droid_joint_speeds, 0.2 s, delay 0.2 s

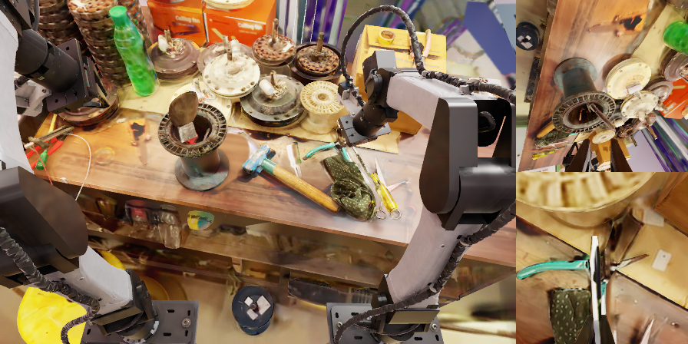R joints 1 106 75 -43 -5 -18, 401 -208 67, 28 9 -96, 33 -94 1, 7. L joints 19 90 105 -87 18 -89, 311 284 281, 38 -19 -91, 90 30 31, 18. Camera -102 11 686, 55 0 -84, 1 -100 1

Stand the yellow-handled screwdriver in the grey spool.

[0.38, -0.55, -0.25, 0.39, -0.04, 0.35, 1.00, 0.00, 0.00, 0.00, 0.00, 0.00, 0.00, 0.81]
